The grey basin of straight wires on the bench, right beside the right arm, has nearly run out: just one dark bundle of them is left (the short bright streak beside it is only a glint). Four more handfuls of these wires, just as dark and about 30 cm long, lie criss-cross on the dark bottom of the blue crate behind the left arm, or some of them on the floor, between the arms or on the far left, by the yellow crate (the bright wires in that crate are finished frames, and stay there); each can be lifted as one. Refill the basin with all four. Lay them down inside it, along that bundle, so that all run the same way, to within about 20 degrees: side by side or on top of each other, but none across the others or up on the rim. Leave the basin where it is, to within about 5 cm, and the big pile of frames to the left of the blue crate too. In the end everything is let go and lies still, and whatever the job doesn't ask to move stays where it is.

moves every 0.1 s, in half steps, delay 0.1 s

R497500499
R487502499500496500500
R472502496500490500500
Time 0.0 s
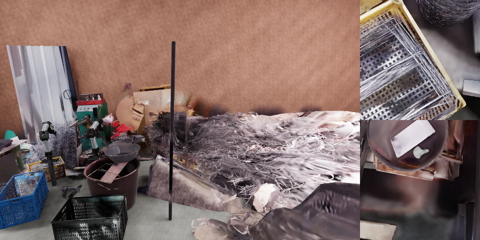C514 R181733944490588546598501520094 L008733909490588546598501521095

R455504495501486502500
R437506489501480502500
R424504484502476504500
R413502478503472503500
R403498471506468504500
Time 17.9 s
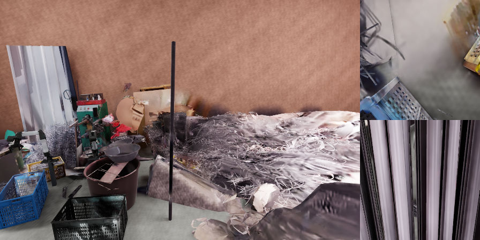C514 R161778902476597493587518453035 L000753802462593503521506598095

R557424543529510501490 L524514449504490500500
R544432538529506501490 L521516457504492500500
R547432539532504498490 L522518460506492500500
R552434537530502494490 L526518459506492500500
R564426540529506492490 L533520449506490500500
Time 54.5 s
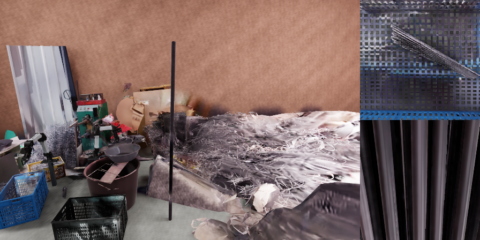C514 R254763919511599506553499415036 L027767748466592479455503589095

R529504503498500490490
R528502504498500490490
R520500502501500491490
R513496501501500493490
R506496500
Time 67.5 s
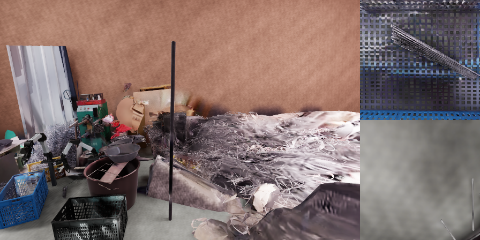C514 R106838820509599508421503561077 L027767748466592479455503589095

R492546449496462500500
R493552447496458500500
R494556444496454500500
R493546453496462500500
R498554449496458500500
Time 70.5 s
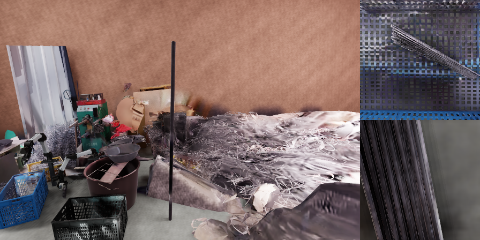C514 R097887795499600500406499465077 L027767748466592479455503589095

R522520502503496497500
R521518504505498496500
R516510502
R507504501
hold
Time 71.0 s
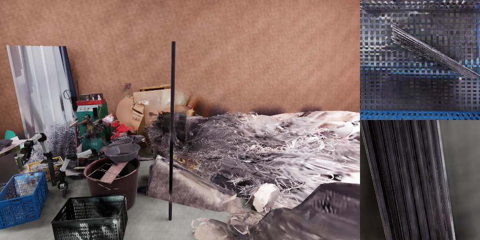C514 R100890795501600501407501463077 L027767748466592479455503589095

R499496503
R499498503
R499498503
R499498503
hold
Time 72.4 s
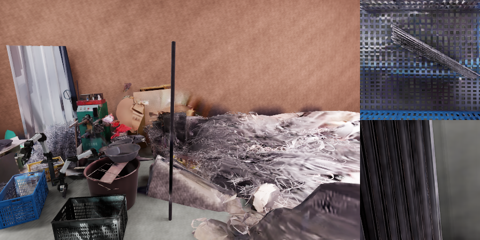C514 R099899795500600500410500456077 L027767748466592479455503589095

R508526510503492497500
R502502504502494499500
R494498496
R498500501500496500484
R498500501500496500484
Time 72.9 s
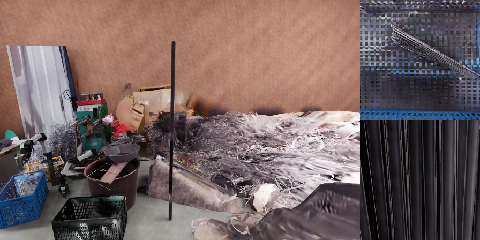C514 R100902796501600502411501454069 L027767748466592479455503589095

R500502500500496500491
hold
hold
R502504504
R504504505500500500460
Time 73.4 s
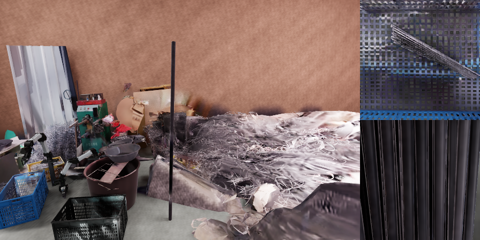C514 R100901795500600501412501452061 L027767748466592479455503589095

R503504503500500500460
R506502504501500497460
R509502505501500497463
R509502505501502497463
R509502505501500497463
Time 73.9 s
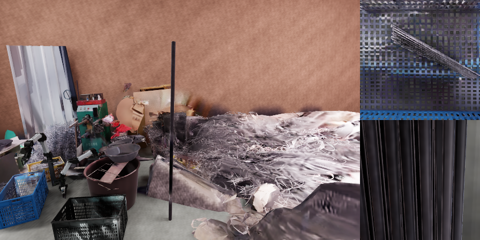C514 R099901795499600501412499452038 L027767748466592479455503589095

R507458506
R506414504
R502368506502504495490
R471322482498508501490
R426330442486508514490
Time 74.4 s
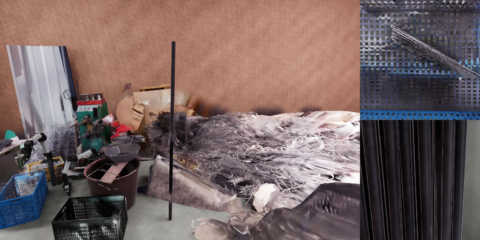C514 R113897807513598512413517453038 L027767748466592479455503589095

R399352414478506524490
R399390414477506527490
R428380463487518516490
R453354507498530505490
R456360508499528503490
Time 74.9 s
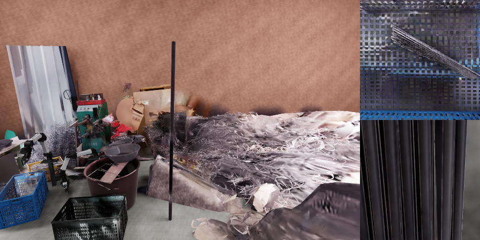C514 R108884804510599508411512456038 L027767748466592479455503589095

R448350515500536504490
R444350521499542509490
R461350547504548505490
R473352565507554501490
R469382541503540503490
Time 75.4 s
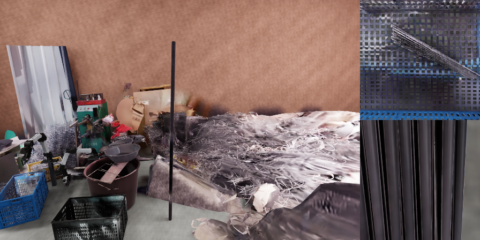C514 R108867816517598512404519480038 L027767748466592479455503589095

R468410511500526506490
R465432484498512510490
R469440472496506510490
R469440472496504510490
R469440472496502510490
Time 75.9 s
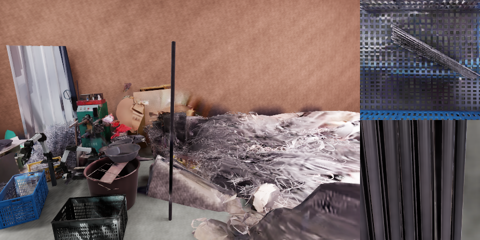C514 R107863822519597512402520491038 L027767748466592479455503589095

R470442474495502509490
R470448476495500509490
R473464483497500508490
R483482490
R492498497
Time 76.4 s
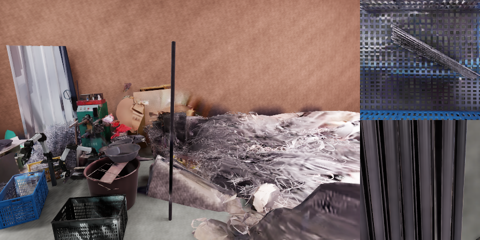C514 R103855818515598510402516492038 L027767748466592479455503589095

R501506502
R502506504
R501506502
R500506500
R500506500
R500506500
R500506500
R498506501
R500506500
R500506500
R506488524501512497490
R510472550505522496490
R517458567508530494490
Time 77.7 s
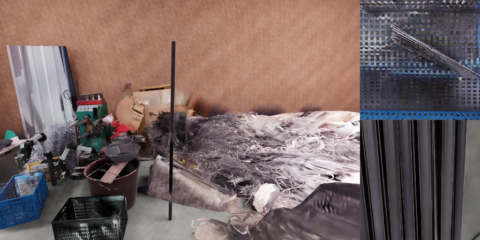C514 R105855819516598510402517493038 L027767748466592479455503589095

R519440581510536494490
R512428582508540494490
R511426578509540496490
R520428578510540494490
R532432582512540493490
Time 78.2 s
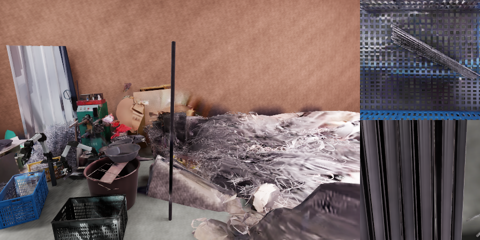C514 R105845832520597511403518516038 L027767748466592479455503589095

R540434585511538491490
R545434587512538488490
R542434586511540491490
R542434584511540491490
R546434585511540491490
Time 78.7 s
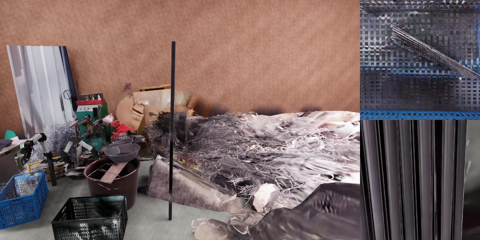C514 R109834846523597510410518539038 L027767748466592479455503589095

R550434583511538491490
R554436584511538491490
R560438581511538491490
R562438581511538489490
R563440580509538490490
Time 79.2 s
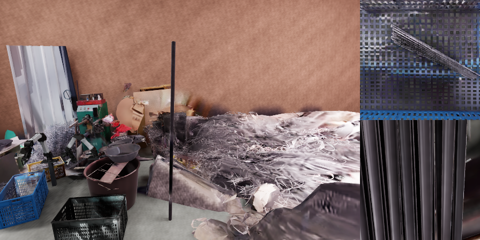C514 R113822860524597508422515560038 L027767748466592479455503589095

R565442579510538492490
R567442578510538492490
R569446573510538492490
R570448570510538492490
R574450569508538492490
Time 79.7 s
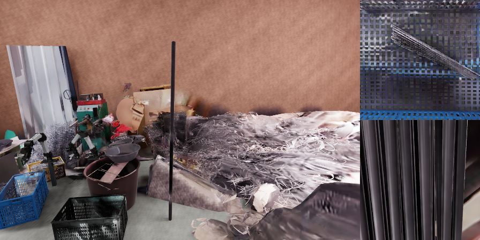C514 R120811874523597506438510578038 L027767748466592479455503589095

R573452565508536492490
R576452564508536492490
R578454563508538494490
R575460555508536494490
R577460555508536494490
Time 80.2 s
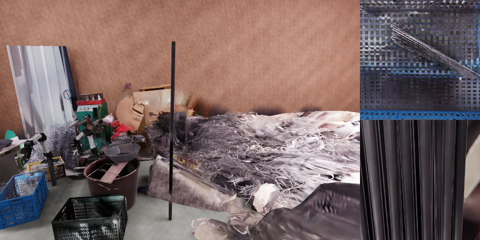C514 R128801887520598504459504591038 L027767748466592479455503589095

R576460553508538494490
R571466546507534495490
R576464547507536497490 L496514495506494498482
R577464546507536497490 L492528492510486498482
R570470538507532495490 L494532490512482497490
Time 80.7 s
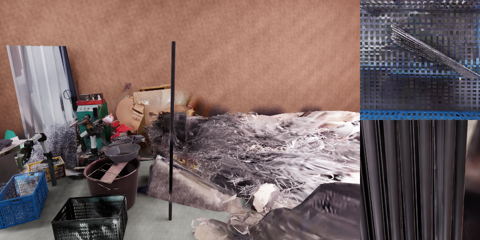C514 R138792897516599504482499598038 L027767747466592479453503588078

R573470539509534496490 L492546486516478498500
R574470538510536498490 L490560487520474496500
R565476531508532499490 L493556488518476497500
R570470534510536498490 L494558490518474497500
R570470534510538498490 L493558488517472495500
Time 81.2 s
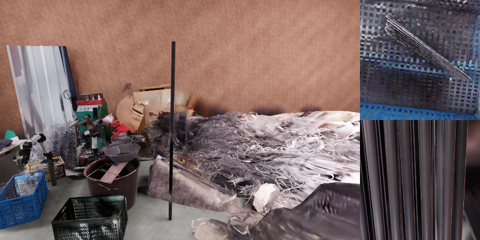C514 R149784904513599507504493600038 L025773745469593482442496581078

R557478528508530499490 L494550490516476496500
R561472531511534500490 L491556489517474495500
R563466532512538502490 L491560489518470492500
R548472528510530502490 L494554492515476494500
R552464532514534503490 L493560494517474493500
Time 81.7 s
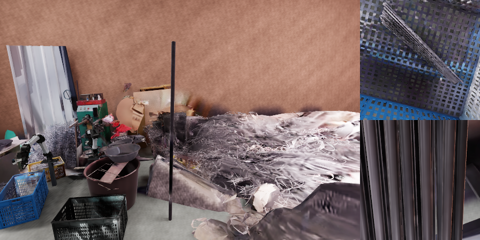C514 R162779909512599507530489595038 L023780743473595486431491571078

R553456534517538504490 L493562494517470493500
R538462534515530505490 L495552493514476492500
R547458535519534503490 L491558495516474491500
R553456534519538503490 L491562495516470491500
R563448537521546504490 L491570495517464489500
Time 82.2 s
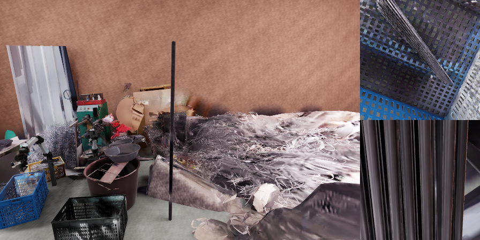C514 R171772911512599510549485586038 L021787742477597489421488560078

R570442538523550503490 L490576496517462489500
R567442537522550502490 L488578498516460487500
R568444534522550502490 L490576498516460487500
R572446533522550500490 L490574498514460486500
R573444535523550499490 L491574499514460486500
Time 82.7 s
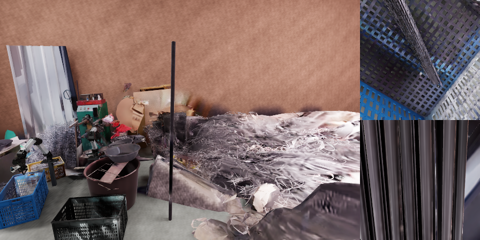C514 R185763913514598513576481562038 L018799742484599494409488541078

R573444535523550499490 L493574503513458484500
R573446535523552497490 L492576506513458484500
R576450536521552498490 L492576506512458482500
R578452537519552499490 L492576508510458483500
R583454539519552499490 L495588509508460482500
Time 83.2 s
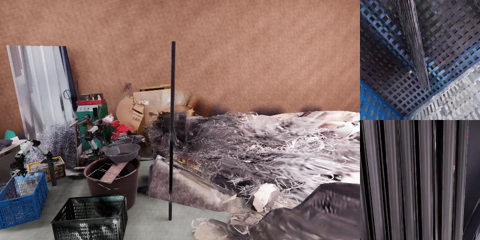C514 R198754914518597514593478531038 L014810742491600498402492518078

R584456541519552499490 L496600512508462482500
R586460540519550499490 L500610511506470484500
R588464539519548499490 L503614507504478488500
R570472538518536497490 L506588504502486490500
R576474536518536497490 L507584501499492492500
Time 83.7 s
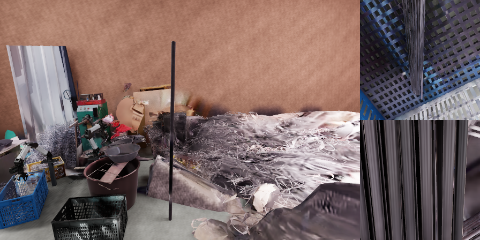C514 R212748914521597510598479498038 L013827743496600501400496502078

R584476535518538497490 L504588500497496493500
R577476535517534495490 L506580504500498494500
R590480534517538493490 L505590507501498493500
R596482532517540495490 L504596509501498493500
R589482532517534495490 L503582507501498493500
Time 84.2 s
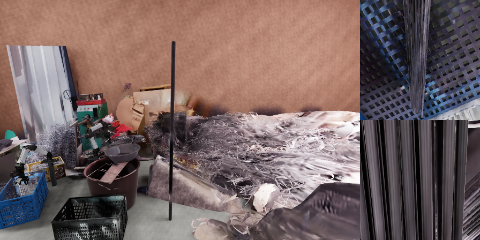C514 R223746915519598507596483476038 L013840743497600500400497501078

R599486524517538493490 L505586511501500493500
R602490522517538493490 L505588511501500493500
R596488523518534492490 L504580509500500494500
R606494516517536493490 L504584509501500493500
R609498513518536492490 L502584506500500494500
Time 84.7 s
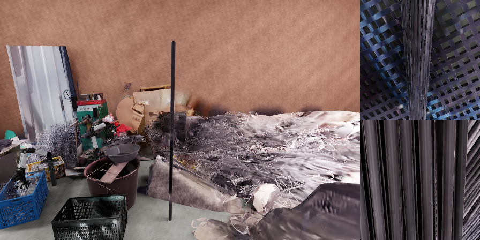C514 R236746913517598504588486454038 L013854744497600501400497501078

R605498513518534492490 L503578501500500494500
R611504506516536491490 L503580501498500494500
R614506504516536491490 L503580503498498494500
R614506503516536491490 L503580503500498494500
R617512495516536491490 L502582506500500494500
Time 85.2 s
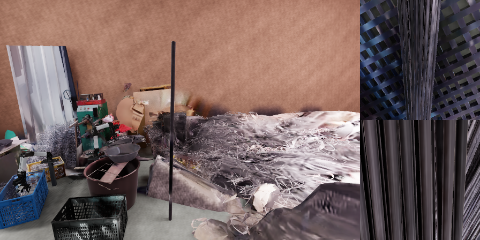C514 R251749909513599502575491434038 L012867744497600500400497500078

R615516489516536491490 L502582506500500494500
R611518486516534491490 L504578509500500494500
R593512494515526489490 L504560509500500494500
R578518500514518486490 L504552509501500493500
R565520505514514486490 L504546509501500493500
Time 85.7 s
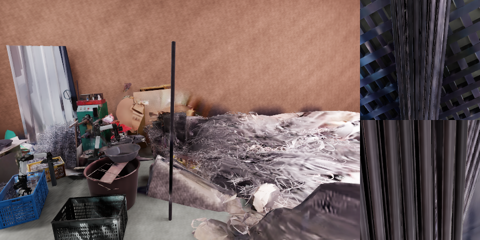C514 R264754904511599501561494421038 L012878745497600500400497501078

R561526505512512486490 L503548507501500493500
R556532505511512491490 L507546517501498493500
R555534501510512492490 L508542520503498492500
R554532504510510492490 L508538520503498492500
R552528505509508490490 L507536517503500492500
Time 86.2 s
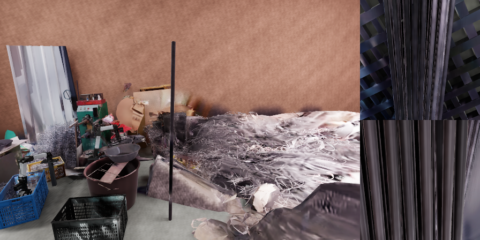C514 R267757903512599502557495418038 L012883744497600500400497500078

R550526505509508490490 L506534515503500492500
R547526504509508490490 L507534517503500492500
R547526504509508490490 L508534518503500492500
R545522505507506491490 L508530520503500492500
R542518506507506491490 L508526520503500492500
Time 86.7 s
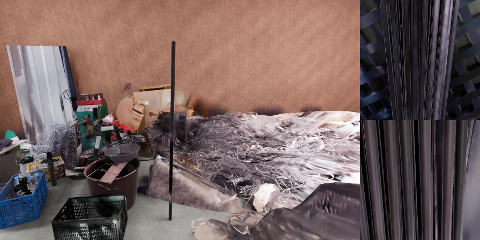C514 R269760902511599503555496416038 L012886744497600499400497500078

R541514509509504490490 L508522518503500492500
R538510508509504490490 L508522518504500494500
R538510508507504491490 L508522518504500494500
R535510507507504491490 L508522518504500494500
R534510508507504491490 L507518517504500494500
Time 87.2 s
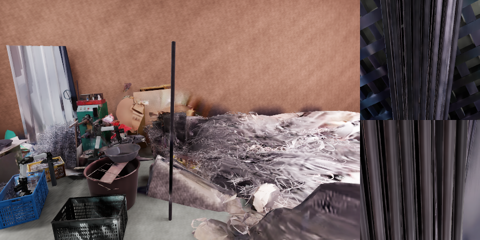C514 R270761902512599504554497416038 L012887744498600499400498501078

R529506507505502491490 L504512514
R520500507503502492490 L502504504
R513498505502500495490
R506496504
hold
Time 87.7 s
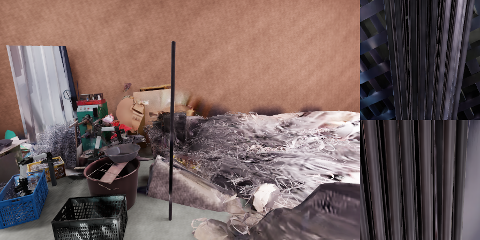C514 R274762903515599505552497415038 L012888745500600500400500501078

hold
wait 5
R498522496 L497528497
R500546494 L492558492
R498546494 L493554494
R498546494 L496552506
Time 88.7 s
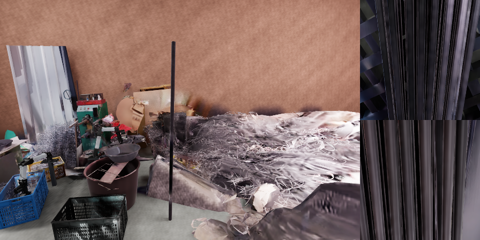C514 R273769902512599504552497415038 L012895744500600499400500500078

R506540498503500492490 L497546508
R510532498504500490490 L496534495
R507518501505500491490 L497520497
R505498507507502491516 L498506501500500500483
R503492507507502491516 L496500495498500501483
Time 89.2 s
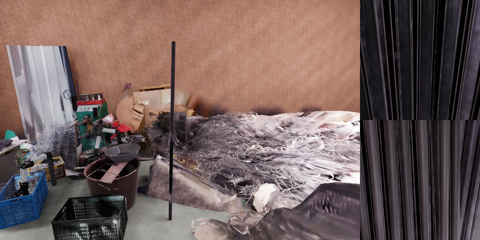C514 R273776901513599503553496416038 L012901745500600501400500500070

R501492508506502493515 L496500495498500501491
R492502501 L497500497
R486516497499500507500 L497500497
R483518496499500509500 L497500497
R481488501499500507540
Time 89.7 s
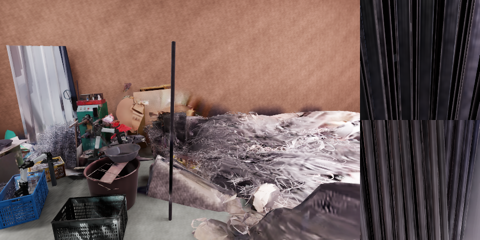C514 R275773902519598506553495415053 L012901745500600501400500500061

R478458505499500507540
R479426507500500504523
R484430509
R462444522502496506500 L499500498498500501460
R438458534504492509500 L499500498498500501460
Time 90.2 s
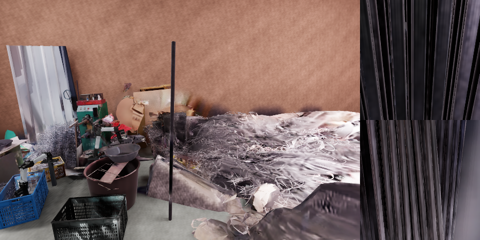C514 R275763903520598507552496414094 L012901745500600501400500500043

R426450546505490507500 L500500500500500500460
R442450537505492502500 L499500503500500500468
R441450535506494500500 L499500503500500500468
R435458536507494501500 L498500501501500502468
R424460542510492502500
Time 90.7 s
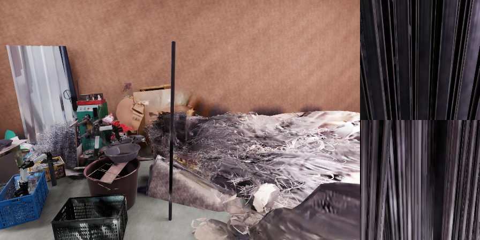C514 R264756912518598512557500417094 L012901745500600500400500500033

R435470536508494503500
R430478529507494506500
R423486528506494508500
R412488532506492508500
R428488525505494507500
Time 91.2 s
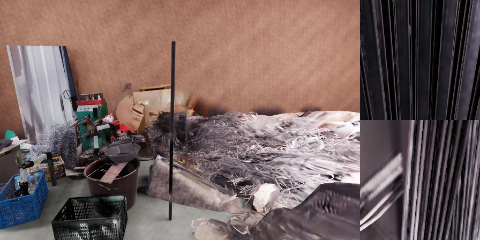C514 R251750920518596520562505421094 L012901745500600500400500500033

R427488522505494507500 L501470497
R423492519505494507500 L502440495
R410494522506492508500 L502412495
R426494515506494508500 L499408483
R427492513506494508500 L493384451494502500490
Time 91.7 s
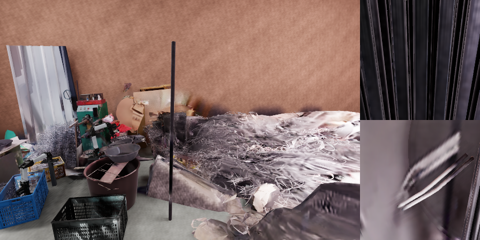C514 R236745926516595528566511426094 L014899754502600508400502500033

R422496511506494508500 L487364421484502502490
R436504507503494507500 L486376419484502502490
R431500507503492507500 L489370420484502502490
R452500505502496506500 L489394433486502502490
R433504506503492507500 L495386452492502501490
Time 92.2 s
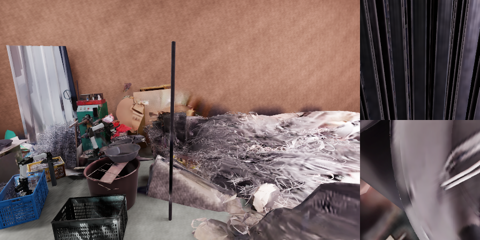C514 R225744928513594533570515430094 L013886748501600503400501500033

R421504503504492509500 L498374458494502500490
R408504502506490510500 L497358456492502501490
R429500501506492508500 L496368450490502502490
R431506496506492510500 L494364444488502503490
R427510496505492511500 L495364446488502503490
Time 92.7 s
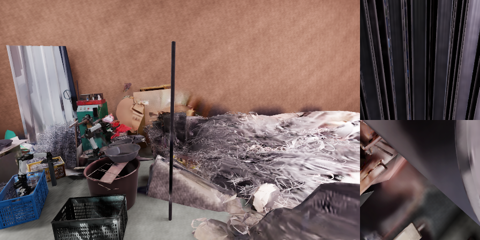C514 R210743929507592539574522436094 L012873748501600505400501500033

R411514494505488513500 L498356460490502502490
R432506498506492510500 L501372465492502501490
R437508494508492510500 L501370465492502501490
R432512493509492511500 L501366465492502501490
R416516491508486514500 L500356470492502501490
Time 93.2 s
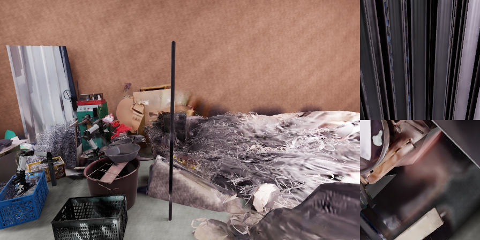C514 R194745926497590543578529444094 L012858746501600504400501500033

R438510496506490510500 L501368471492502501490
R439510495507492512500 L502364469490502502490
R436518492507490512500 L501362471490502502490
R422522485509486516500 L503354477492502501490
R442514490507490512500 L503368477492502501490
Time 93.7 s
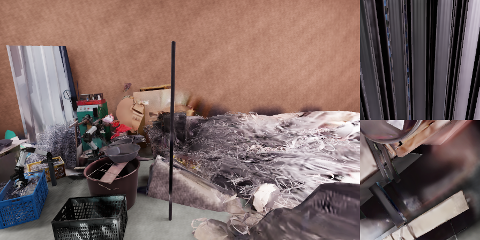C514 R179748922484588546581538455094 L012843745501600505400501500033

R442514490508492514500 L507364475489502500490
R437518489507490517500 L513360473488504498490
R423526482506484519500 L516348472486504497490
R444518491504490516500 L514358466484504498490
R442514491505492517500 L530360462477506492490
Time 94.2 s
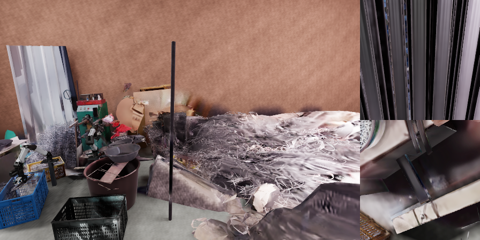C514 R165752916469583546581548467094 L013830746501600506400501501033

R437516489506490519500 L547364461472510484490
R424522479507484521500 L563362465469514478490
R443516489505490517500 L559378471474512478490
R445512493505492517500 L567380479474512474490
R438510491506492519500 L571382483473512472490
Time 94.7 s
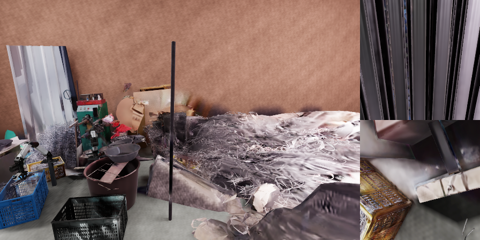C514 R153756910454578542578558476094 L019817743509600497401509505033

R424516479505486522500 L578376489471514467490
R444508491505492517500 L567384483471512473490
R445504493506496519500 L569378478470510469490
R439500489505494522500 L574376480469510467490
R426506472504486524500 L583370487469512463490
